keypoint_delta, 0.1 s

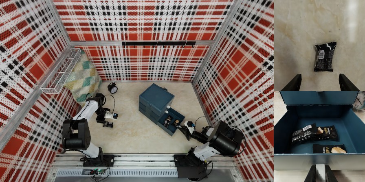R 341 856 336, -70 37 61, 67 2 74, 13. L -236 812 386, 15 99 0, -17 2 -99, 61. Camera 895, 0 77 64, 100 0 0

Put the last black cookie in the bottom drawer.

R500500500509500510491500490 L493497498504496489508500497
